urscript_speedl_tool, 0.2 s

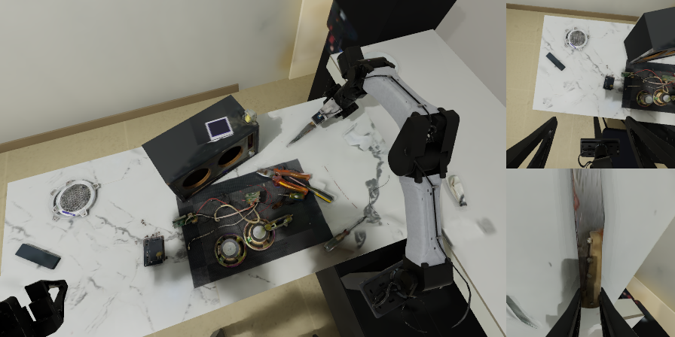R 263 698 524, -14 97 20, -60 -24 76, 25. L -335 412 -34, -20 89 41, 91 1 42, 95. Camera 720, 0 91 41, 100 0 0

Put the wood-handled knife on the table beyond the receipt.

speedl(in_tool([0.002, -0.008, 0.024, -0.01, -0.01, 0.02]), a=5) # right
rq_move(255) # right
speedl(in_tool([0.000, 0.000, 0.000, 0.00, 0.00, 0.00]), a=5) # left
rq_move(0) # left
